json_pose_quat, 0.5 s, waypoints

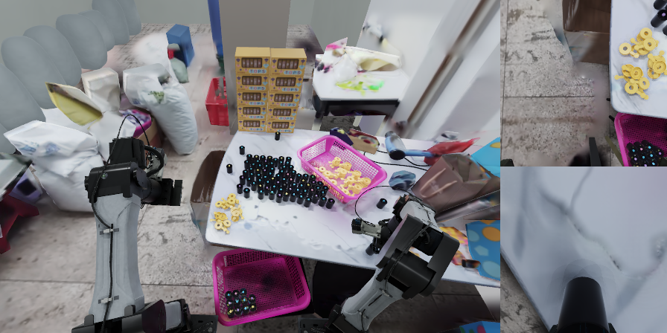R 252 -420 53, -3 6 -100, 90 -44 -5, 27. L 276 276 318, 50 1 -87, 0 -100 0, 92. Camera -96 19 846, 68 2 -74, 3 -100 0
{"right": {"position": [0.252, -0.420, 0.053], "rotation": [0.034, -0.849, -0.528, -0.005], "gripper": 0.027}, "left": {"position": [0.276, 0.276, 0.318], "rotation": [0.003, -0.966, 0.000, -0.258], "gripper": 0.092}}

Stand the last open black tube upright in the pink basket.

{"right": {"position": [0.210, -0.259, 0.083], "rotation": [0.015, -0.686, -0.727, -0.013], "gripper": 0.017}, "left": {"rotation": [0.002, -0.966, -0.001, -0.259]}}
